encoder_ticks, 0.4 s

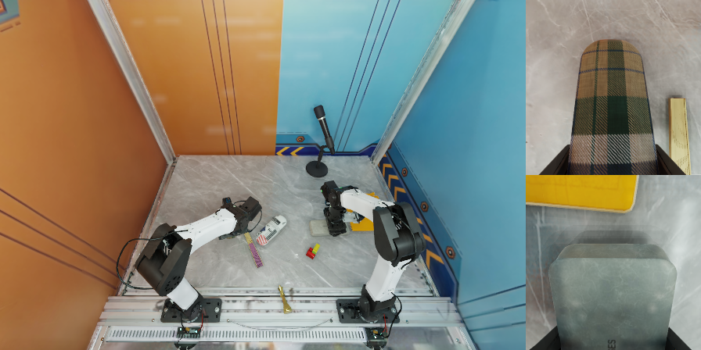R joints 14 107 67 -52 7 101, 309 -246 22, 1 -14 -99, -100 -5 0, 65. L joints -37 92 58 -51 -28 -55, 275 197 71, 35 33 -88, 37 -91 -20, 61. Camera -133 54 880, 65 1 -76, 0 -100 0
2211,3261,2813,1451,2133,3198,65,1630,3097,2708,1472,1730,1423,61

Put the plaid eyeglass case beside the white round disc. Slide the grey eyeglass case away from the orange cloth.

2213,3250,2802,1456,2146,3218,58,1589,3065,2485,1668,1492,1098,54
